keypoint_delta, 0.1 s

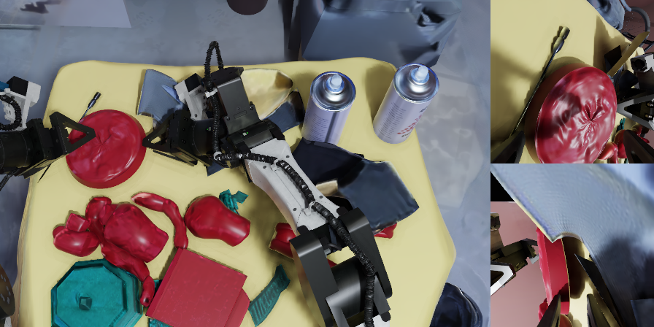R -154 927 398, -88 47 8, 48 88 1, 25. L -287 908 393, 65 65 39, 70 -71 3, 93. Camera 953, 0 93 37, 100 0 0

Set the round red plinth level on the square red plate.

R484493488495479489483475489 L520508497511485486517502480
